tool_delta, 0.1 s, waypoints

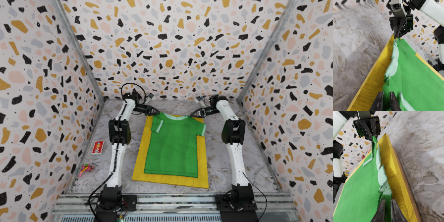R 182 771 627, -95 32 -6, 20 72 66, 10. L -51 753 635, 95 31 -3, 18 -61 -77, 11. Camera 878, 1 76 65, 100 -1 0

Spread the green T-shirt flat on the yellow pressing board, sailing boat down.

R490498507506499506490 L484492502499498497489
